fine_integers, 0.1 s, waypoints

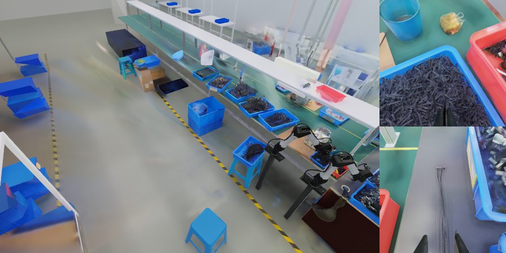R 368 -416 95, 82 1 -57, 0 -100 -1, 25. L 383 -116 63, 63 -36 -69, -46 -88 4, 2. Camera -1525 -410 1645, 40 62 -67, 84 -54 0
36768,-41594,9500,-27765,136,-14443,2469,38310,-11565,6349,26214,-6214,11110,207

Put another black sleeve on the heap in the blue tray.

36802,-41600,9445,-27677,72,-14585,2542,38245,-10143,3975,27027,-5903,11078,0
